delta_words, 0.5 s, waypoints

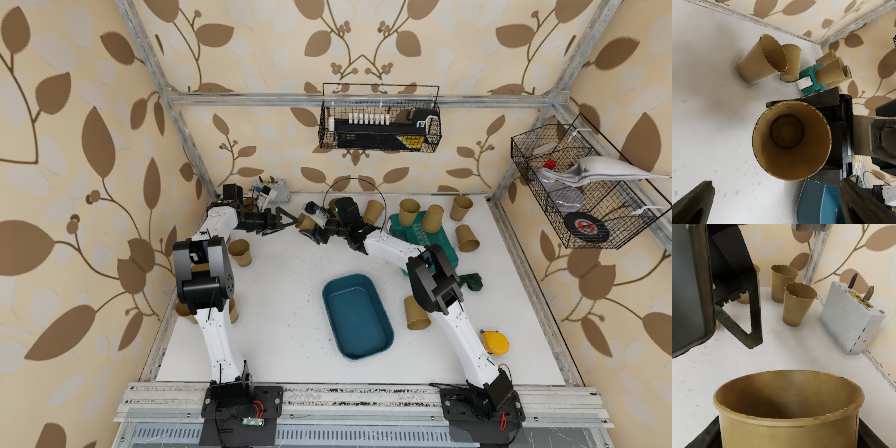R -102 768 622, -85 34 40, 36 -18 92, 64. L -159 737 598, 83 47 30, 56 -75 -35, 94. Camera 883, 0 78 63, 100 0 0

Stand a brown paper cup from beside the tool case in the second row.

R up 3 away 1 tipaway 0 close 6 L left 1 up 9 away 8 tipaway 11 cw 1 tipright 3
